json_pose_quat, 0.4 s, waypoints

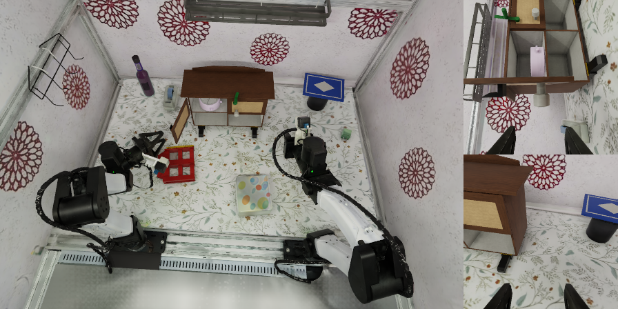R 358 -215 196, 92 17 -35, 18 -98 1, 47. L 341 252 145, 74 -67 -8, -5 6 -100, 45. Camera -122 -21 935, 46 1 -89, 5 -100 1
{"right": {"position": [0.358, -0.215, 0.196], "rotation": [0.048, -0.816, -0.078, -0.570], "gripper": 0.047}, "left": {"position": [0.341, 0.252, 0.145], "rotation": [0.280, -0.295, 0.672, -0.619], "gripper": 0.045}}

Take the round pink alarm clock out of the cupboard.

{"right": {"position": [0.387, -0.069, 0.195], "rotation": [0.034, -0.793, -0.042, -0.607], "gripper": 0.093}, "left": {"gripper": 0.046}}
